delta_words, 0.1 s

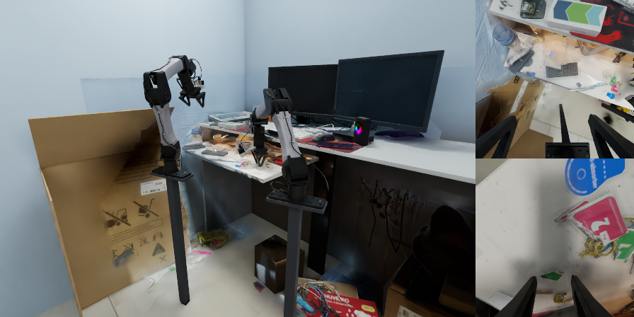R 104 430 1247, 0 100 1, -22 -1 97, 46. L -235 133 1397, 22 88 43, 87 3 -50, 92. Camera 450, -1 31 95, 100 2 0

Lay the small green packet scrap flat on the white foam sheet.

R right 1 down 11 near 4 tipnear 1 open 1 L right 0 open 1
